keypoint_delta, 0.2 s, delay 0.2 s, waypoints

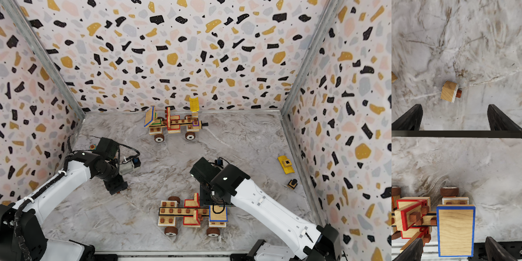R 55 736 297, 0 97 26, 100 0 -2, 77. L -328 795 402, 7 97 24, 48 18 -86, 77. Camera 907, -2 77 63, 100 3 0

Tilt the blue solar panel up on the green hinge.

R501534508498499505507497504 L500500500501500497498499505
